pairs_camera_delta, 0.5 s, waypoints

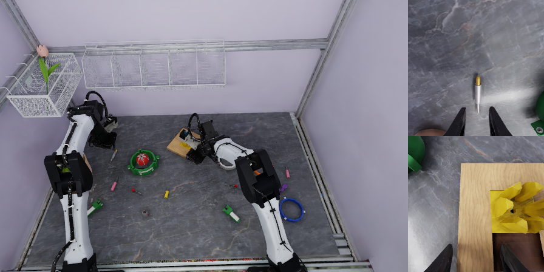R -58 80 1047, -55 23 80, 50 -67 54, 57. L -417 51 1029, 3 52 85, 98 14 -12, 28. Camera 888, -1 -63 -78

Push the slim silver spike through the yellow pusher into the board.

R: grip=-1 | L: position x=+3 y=+19 z=+33 rotation rx=+0.2 ry=-0.4 rz=-0.4 grip=+1
